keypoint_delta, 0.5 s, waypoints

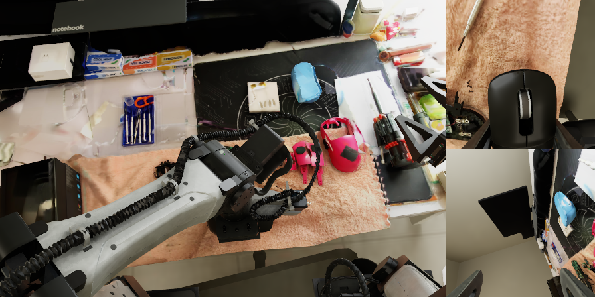R 270 505 292, -58 13 81, -13 96 -25, 80. L -12 645 147, 9 100 0, 7 -1 -100, 60. Camera 692, -6 91 40, 100 7 0

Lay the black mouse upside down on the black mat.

R500500500499504499500496501 L465457510577477503533500481
